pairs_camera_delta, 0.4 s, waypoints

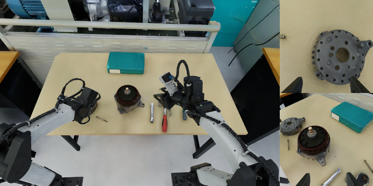R 91 0 754, -65 -21 73, 69 -56 45, 51. L -313 82 850, -41 3 91, 49 -84 25, 67. Camera 844, 2 -57 -82

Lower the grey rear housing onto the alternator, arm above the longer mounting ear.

R: position x=-7 y=-8 z=-15 rotation rx=+3.9 ry=-2.4 rz=-1.2 grip=-1 | L: position x=-4 y=-7 z=-1 rotation rx=+2.8 ry=-2.2 rz=-1.6 grip=-1
